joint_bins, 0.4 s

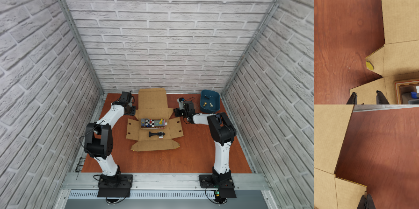R joints 18 121 68 18 -16 13, 505 -90 57, 66 50 -56, 36 -86 -35, 3. L joints -7 100 76 -36 -2 -4, 434 252 130, 49 -2 -87, -5 -100 0, 22. Camera -124 64 901, 63 -1 -78, 0 -100 1

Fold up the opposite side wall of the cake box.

147 124 134 108 189 131 0 128 128 128 128 128 128 60
